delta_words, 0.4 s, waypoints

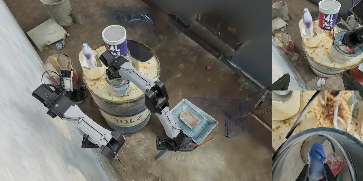R -128 836 560, -12 90 41, 94 -3 34, 25. L -295 683 389, 8 55 83, 100 -1 -8, 89. Camera 1861, 0 88 47, 100 0 0

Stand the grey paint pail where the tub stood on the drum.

R right 3 down 35 away 8 tipnear 4 cw 1 close 25 L right 0 tipaway 0 open 1
